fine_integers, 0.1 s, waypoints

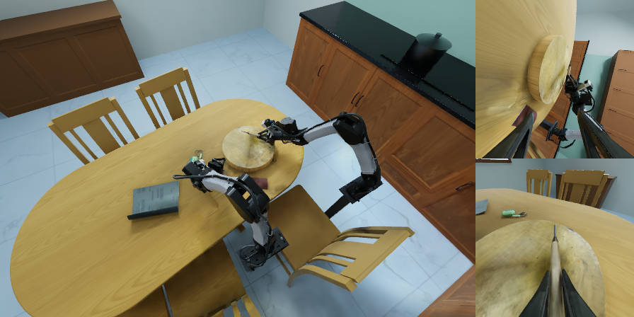R 518 12 80, 69 63 -36, 67 -74 0, 16. L 411 302 138, 46 -77 -44, 29 -34 89, 62. Camera -84 501 1007, 48 -27 -84, -49 -87 0
51832,1217,7984,-21474,-8341,-14677,1553,41059,30184,13787,19452,6179,2935,6188

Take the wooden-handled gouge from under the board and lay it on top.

51602,1515,5780,-21748,-8517,-14239,0,40822,30289,14646,19367,5559,3281,6103
